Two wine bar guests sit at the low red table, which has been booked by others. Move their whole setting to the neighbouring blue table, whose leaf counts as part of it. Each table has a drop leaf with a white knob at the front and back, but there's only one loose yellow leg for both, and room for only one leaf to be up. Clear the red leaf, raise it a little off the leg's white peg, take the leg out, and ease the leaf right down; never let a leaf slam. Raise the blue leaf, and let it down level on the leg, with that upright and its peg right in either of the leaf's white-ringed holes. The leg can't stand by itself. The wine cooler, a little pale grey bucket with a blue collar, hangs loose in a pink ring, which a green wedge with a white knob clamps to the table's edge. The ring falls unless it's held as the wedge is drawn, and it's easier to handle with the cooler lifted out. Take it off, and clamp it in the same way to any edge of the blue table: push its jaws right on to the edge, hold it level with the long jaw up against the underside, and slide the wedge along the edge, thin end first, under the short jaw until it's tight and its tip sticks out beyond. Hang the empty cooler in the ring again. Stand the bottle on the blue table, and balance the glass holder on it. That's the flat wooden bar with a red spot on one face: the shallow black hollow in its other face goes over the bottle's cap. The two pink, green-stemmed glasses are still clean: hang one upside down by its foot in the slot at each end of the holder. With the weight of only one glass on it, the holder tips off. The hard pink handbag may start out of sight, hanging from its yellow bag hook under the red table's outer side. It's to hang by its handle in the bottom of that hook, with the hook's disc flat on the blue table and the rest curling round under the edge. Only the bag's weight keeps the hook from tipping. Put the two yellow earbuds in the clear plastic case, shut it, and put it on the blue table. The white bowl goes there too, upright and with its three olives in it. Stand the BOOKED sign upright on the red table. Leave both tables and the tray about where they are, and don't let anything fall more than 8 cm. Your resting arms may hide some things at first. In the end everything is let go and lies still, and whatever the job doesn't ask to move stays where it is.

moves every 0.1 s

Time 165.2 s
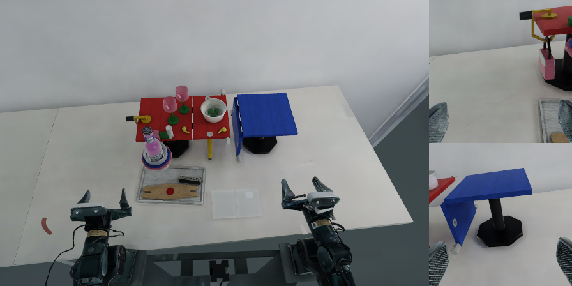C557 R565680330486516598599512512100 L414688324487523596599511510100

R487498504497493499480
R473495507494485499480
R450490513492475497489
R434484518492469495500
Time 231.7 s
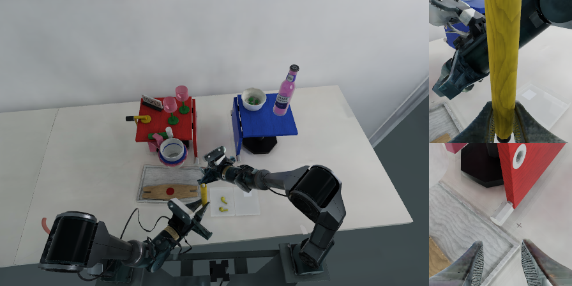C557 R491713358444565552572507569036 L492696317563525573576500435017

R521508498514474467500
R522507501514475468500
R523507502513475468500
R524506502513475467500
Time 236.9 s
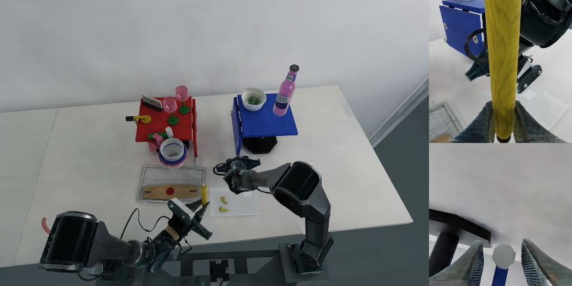C557 R524722370514568572403525495036 L492696318563525573576500435017

hold
hold
hold
R500500500500500500464
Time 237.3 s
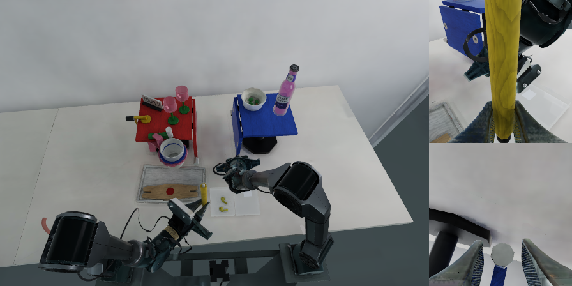C557 R524722371514568572403525495029 L492696318563525573576500435017

R500500500500500500464
R500500500500500500478
R500500500500500500483
R500500500500500500483
R500500500500500500483
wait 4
R487498500500500506490
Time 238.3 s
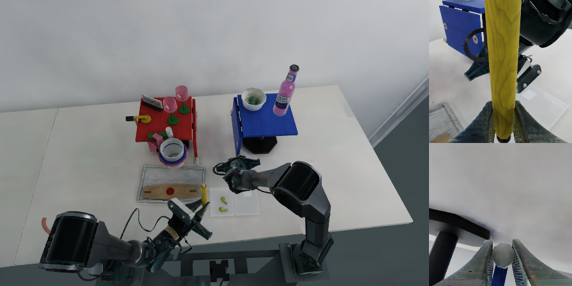C557 R524722371514568572403525495018 L492696318563525573576500435017

R473495499500500511490
R458488499500500517490
R450482498500499521490
R450474498500499523490
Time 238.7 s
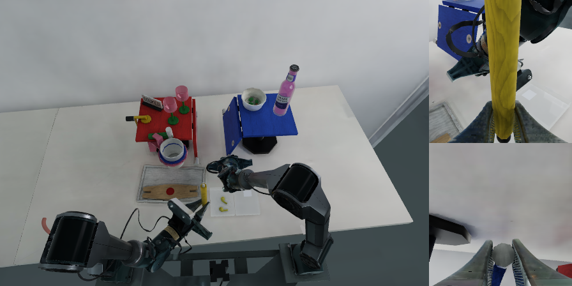C557 R514720370505570571401512495018 L492696318563525573576500435017

R452468498499499524490
R456460498499499524490
R459454497499499525490
R467448497500499524490
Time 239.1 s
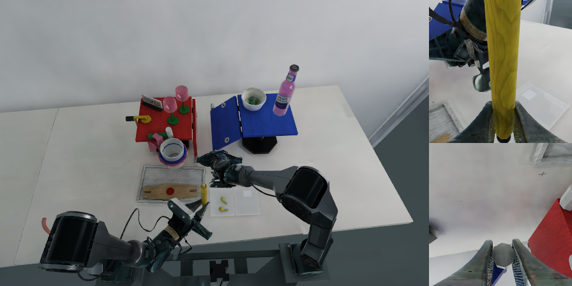C557 R500710369487570570401487495018 L492696318563525573576500435017

R474445497500499524490
R483442497500499523490
R490441497500499521490
R498446498500499514490
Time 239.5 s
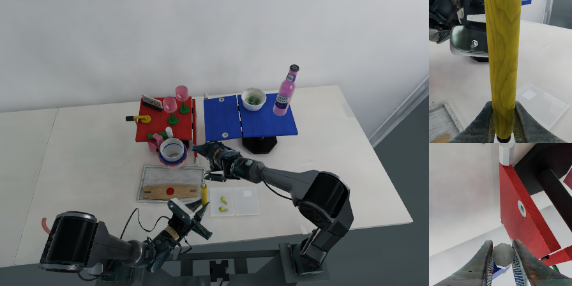C557 R493692369469565569408461495018 L492696318563525573576500435017

R503451499500500508490
R506461499500500503490
R508468499
R507479500
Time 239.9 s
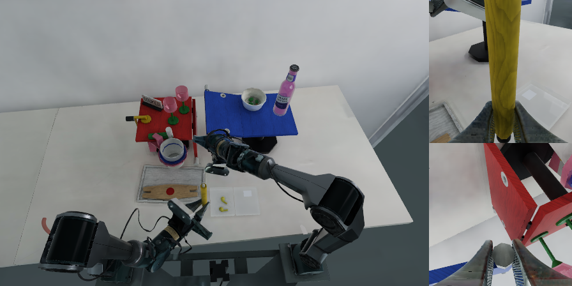C557 R494681369466565568409458495018 L492696318563525573576500435017

R505487500
R503492500 L495510503503499507490
R503493500 L490521506507498514490
R503493500 L480536522503490520490
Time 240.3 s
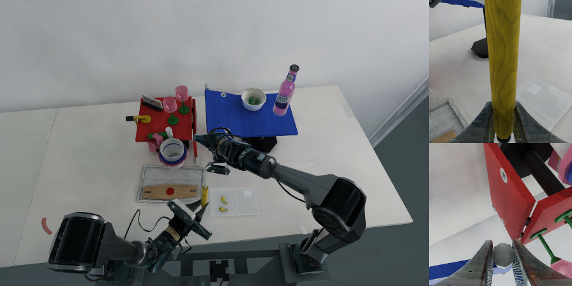C557 R495680369466565568409458495018 L491700319560528575576508436017

R503493500 L470546536499482522490
R502494500 L474541556496472515490
R502496500 L483534568495466507490
R501497500 L508520569503470503490
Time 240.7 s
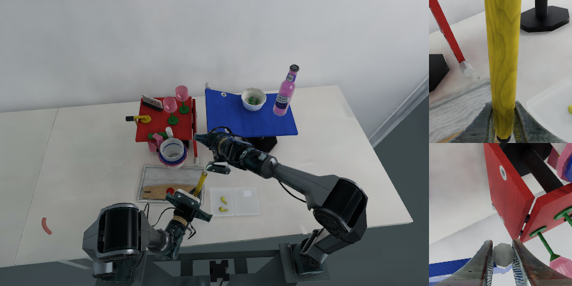C557 R495679369466565568409458495018 L485712336531536588590518461017

R501498500 L527512565510477502490
L545510554509484499490
L555509546507487494490
L550511542503486488490
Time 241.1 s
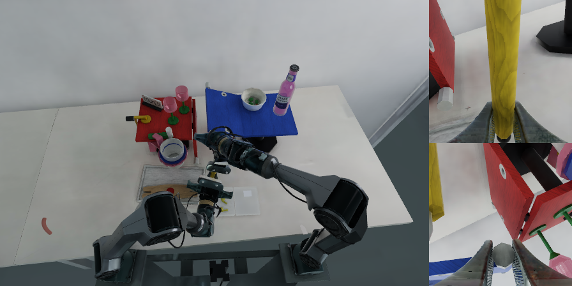C557 R495679369466564569409458495018 L501716354514527595597517480017

L543512542500485484490
L527510544499485485490
L515509545499487488490
L505508542499493494490
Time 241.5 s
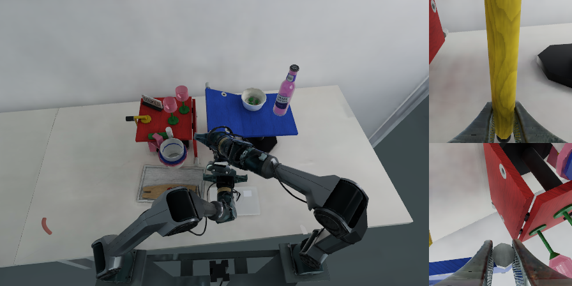C557 R495679369466564569409458495018 L510720368503524597600501497017

L501507538498497498490
L499506531
L502504525
L503502515
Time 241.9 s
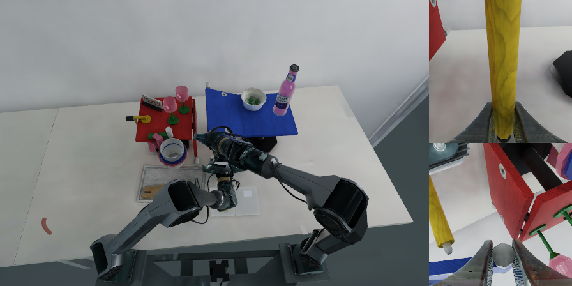C557 R495679369466564569409458495018 L509722377500525597600499501017

L504501507
L504500503
L504499502
L504499502
L504499502
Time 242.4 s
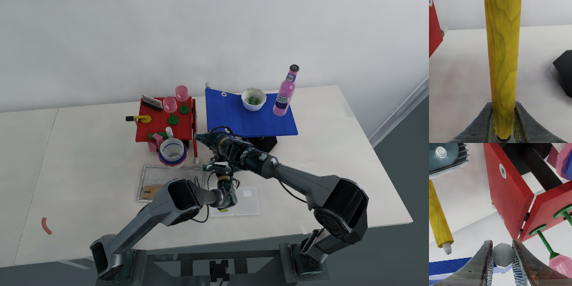C557 R495679369466564569409458495018 L509722378501526597600500499017

L503499502
L502499502
L501498501
hold
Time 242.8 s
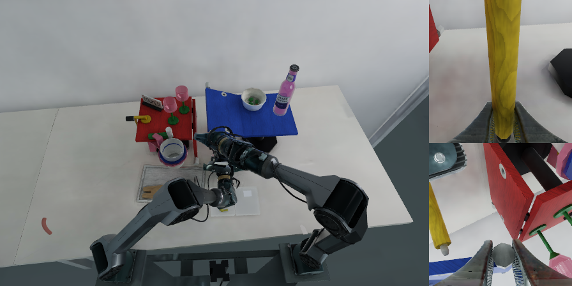C557 R495679369466564569409458495018 L510722379502526596600500498017

hold
hold
L500499499
L500499498
L500499498
L500499498
L500499498
L500499498
L500500498
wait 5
R498504500501500501490 L500502499
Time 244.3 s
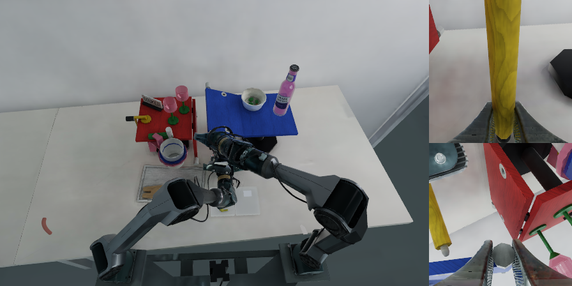C557 R495679369466564569410458495018 L510722379502526596600500498017

R497508500 L501503499
R496513500 L501503499
R495517500 L501503499
R494520500499500500490 L500502499
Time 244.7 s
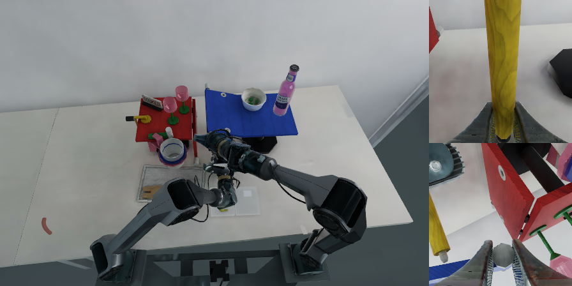C557 R495681369466563570410456495018 L510722378502526596600500498017

R495522500 L500502499
R496520500 L500502500
R497518500
R498516500
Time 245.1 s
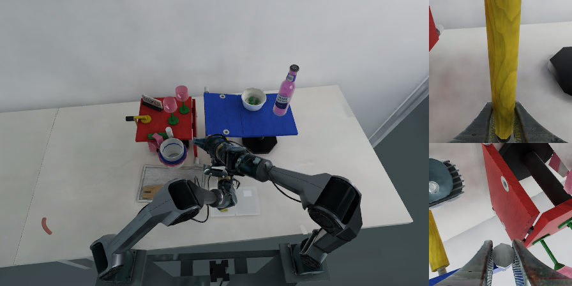C557 R493685369466562570410456495018 L510723378502526596600501498017

R499516500
R499513500
R500510500
R500508500
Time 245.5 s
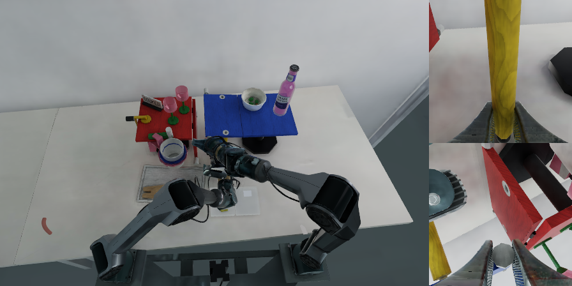C557 R493687369466562570411456496018 L510723378501526596600500498017

R500507499
R500507499
R500508499
R500507500
R501506500
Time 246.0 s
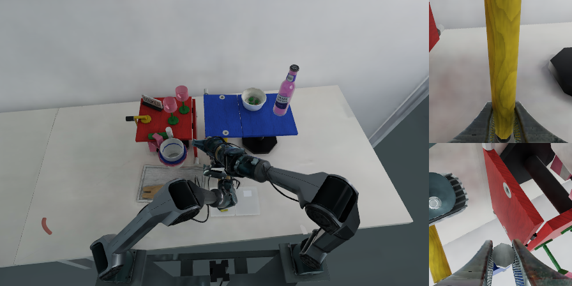C557 R493687369466563570410456496018 L510723378501526596600500499017

R501504500
R501503500
hold
hold
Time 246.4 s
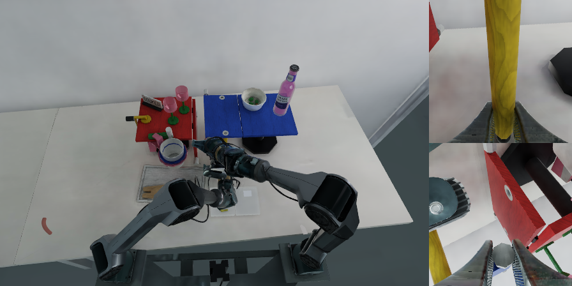C557 R493688369466563570410456496018 L510723378501526596600500499017

hold
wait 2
R500500500500500500519 L500500500500500499524
R500500500500500501519 L500499500501500500524
R500500500500500501515 L500499500501500500519
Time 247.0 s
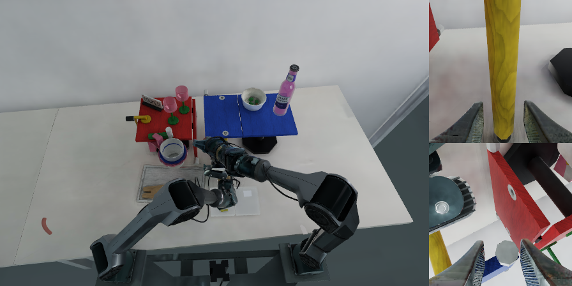C557 R494689369466564570410456496035 L510723378501526597600500499039

R497499499
R496498498
R496497498
R500491490 L500498488
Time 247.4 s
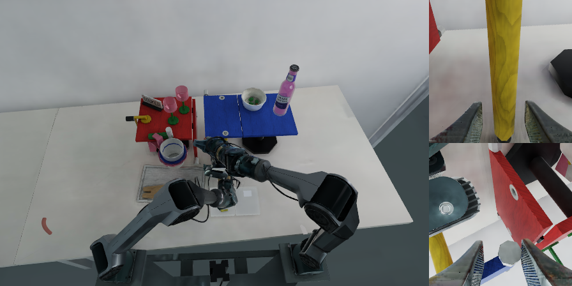C557 R494689369467564570410456497035 L510722378501525597600500499040

R504484482 L499495477
R514478480499503504500 L498490467498506500500
R522475481497507507500 L497484464496512500500
R535474486494516514500 L494482460494523501500
